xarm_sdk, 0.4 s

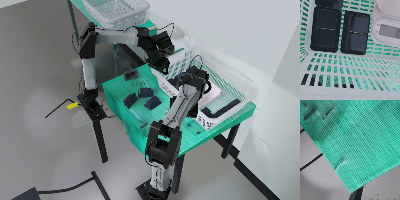R 235 -115 232, 0 34 -94, 81 -55 -20, 63. L 361 180 184, 37 -8 -92, 18 -97 16, 50. Camera -263 -656 1124, 37 56 -74, 84 -55 0
right.set_servo_cartesian([235.1, -115.1, 231.9, -167.8, -15.9, 52.5])
right.set_gripper_position(577)
left.set_servo_cartesian([360.5, 179.6, 183.9, 170.2, -20.2, 13.9])
left.set_gripper_position(464)

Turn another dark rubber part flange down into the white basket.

right.set_servo_cartesian([235.1, -115.0, 231.9, -167.8, -15.9, 52.5])
right.set_gripper_position(590)
left.set_servo_cartesian([297.1, 196.2, 176.1, 166.7, -20.1, 17.6])
left.set_gripper_position(467)
